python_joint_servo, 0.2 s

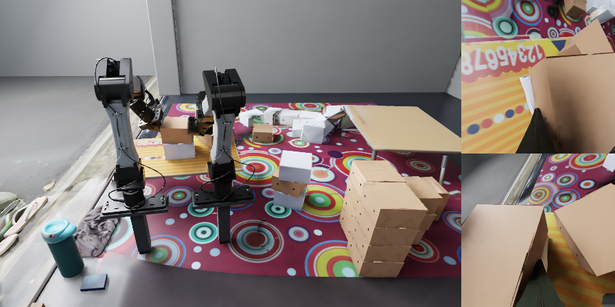R joints 6 74 30 4 -12 11, 345 -71 299, 72 29 -62, 14 -95 -27, 0. L joints 0 96 66 -40 27 8, 367 67 307, 31 -45 -84, -29 -88 37, 0. Camera -765 -50 822, 86 -14 -50, -16 -99 0
right.servo_j([0.113, 1.298, 0.530, 0.076, -0.204, 0.189])
right.gripper.move(0.000)
left.servo_j([-0.008, 1.679, 1.152, -0.690, 0.470, 0.137])
left.gripper.move(0.000)

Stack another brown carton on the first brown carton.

right.servo_j([0.140, 1.232, 0.635, -0.077, -0.286, 0.205])
left.servo_j([-0.056, 1.658, 1.244, -0.801, 0.560, 0.134])
